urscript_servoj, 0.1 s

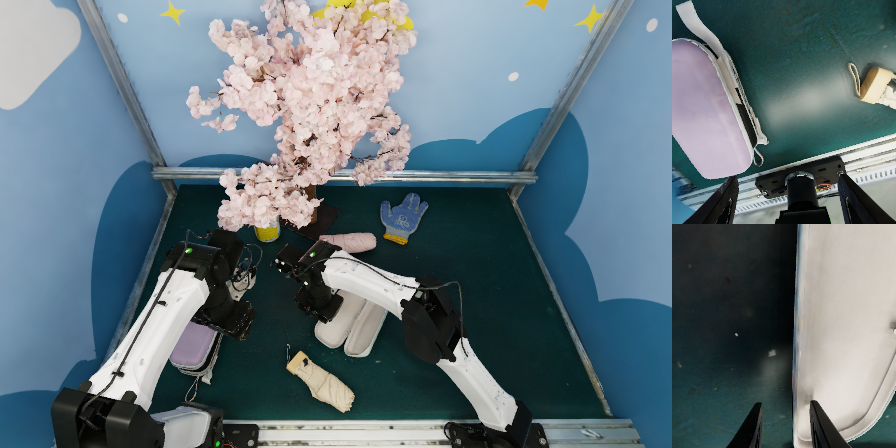R joints 59 140 124 -74 -1 85, 275 80 34, -1 0 -100, -51 -86 1, 35. L joints -11 73 67 -84 -1 11, 188 266 162, -1 0 -100, -37 -93 0, 71. Camera -122 67 891, 63 -3 -78, -1 -100 3
servoj([1.0265, 2.4369, 2.1611, -1.2843, -0.0091, 1.4822]) # right
rq_move(156) # right
servoj([-0.1923, 1.2776, 1.1778, -1.4624, -0.0141, 0.1921]) # left
rq_move(55) # left

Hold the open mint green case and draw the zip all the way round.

servoj([1.0266, 2.4287, 2.1963, -1.3342, -0.0042, 1.4872]) # right
rq_move(154) # right
rq_move(58) # left
